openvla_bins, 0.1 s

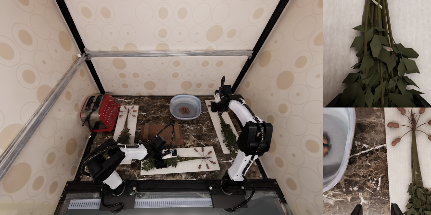R 376 13 942, 0 22 97, 100 1 0, 34. L 28 340 858, 52 53 67, 4 76 -64, 79. Camera 896, 0 -64 -77

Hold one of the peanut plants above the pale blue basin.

128 128 128 128 128 128 93 128 128 128 127 128 128 103
